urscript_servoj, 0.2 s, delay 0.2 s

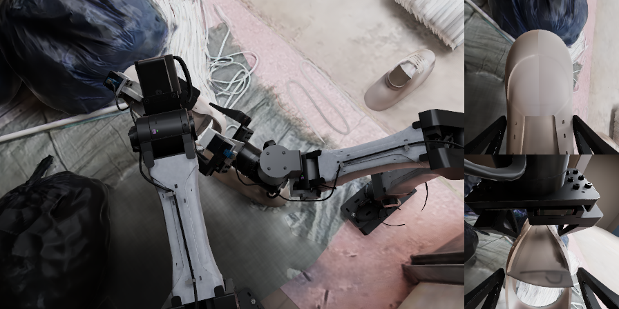R joints 54 87 43 43 39 -20, 339 36 266, 97 26 -1, 25 -91 35, 94. L joints -26 102 112 -64 -4 -46, 412 68 284, 55 -18 -81, 25 -90 37, 82. Camera 88 157 933, 24 -19 -95, -62 -78 0
servoj([0.9466, 1.5217, 0.7550, 0.7514, 0.6841, -0.3499]) # right
rq_move(2) # right
servoj([-0.4483, 1.7885, 1.9514, -1.1171, -0.0775, -0.7958]) # left
rq_move(33) # left

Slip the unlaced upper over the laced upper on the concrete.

servoj([0.9170, 1.5626, 0.7827, 0.7674, 0.6316, -0.3473]) # right
rq_move(1) # right
rq_move(50) # left
